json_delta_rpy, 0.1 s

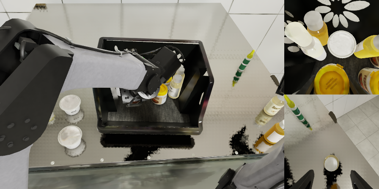R 259 -516 124, 51 -37 -78, -58 -81 1, 61. L 351 -47 69, 63 11 -77, 17 -99 0, 52. Camera -74 3 556, 63 -12 -76, -12 -99 5

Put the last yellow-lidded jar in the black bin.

{"right": {"grip": 0.66}, "left": {"grip": 0.12}}
